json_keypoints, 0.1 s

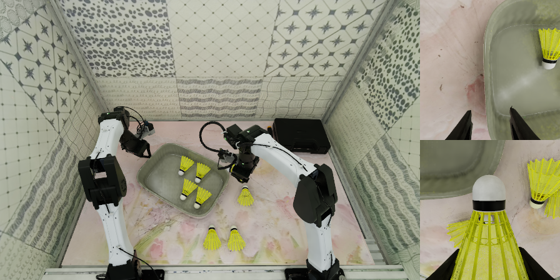R 345 -90 113, 5 -6 -100, 85 -52 7, 62. L 455 328 104, 10 -30 -95, -50 -84 21, 42. Camera -104 49 878, 64 0 -77, -1 -100 0
{"right": {"points": [339.7, -82.8, 232.7, 310.3, -68.8, 110.2, 380.0, -111.8, 116.0]}, "left": {"points": [443.0, 364.5, 217.3, 439.9, 302.1, 110.2, 470.9, 353.8, 97.0]}}

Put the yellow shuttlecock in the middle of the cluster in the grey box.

{"right": {"points": [340.1, -66.4, 238.1, 317.2, -60.4, 114.5, 388.1, -86.0, 123.4]}, "left": {"points": [442.7, 364.5, 217.4, 439.5, 302.0, 110.4, 470.8, 354.1, 97.1]}}
